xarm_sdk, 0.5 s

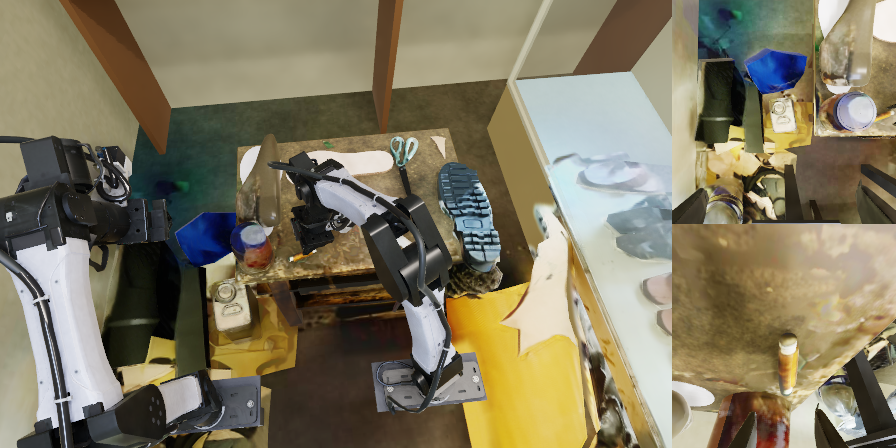R 325 12 56, -11 33 -94, -95 -31 0, 35. L 270 269 309, 45 -1 -89, 0 -100 1, 92. Camera -83 -43 896, 47 -3 -88, -10 -99 -2
right.set_servo_cartesian([324.6, 12.1, 56.1, -179.8, 20.1, -71.6])
right.set_gripper_position(320)
left.set_servo_cartesian([269.5, 269.5, 308.8, 179.6, -27.0, -0.1])
left.set_gripper_position(850)

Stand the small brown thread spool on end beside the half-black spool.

right.set_servo_cartesian([323.0, 11.9, 45.3, -180.7, 19.6, -71.7])
right.set_gripper_position(316)
left.set_servo_cartesian([269.6, 269.5, 308.9, 179.6, -27.1, -0.1])
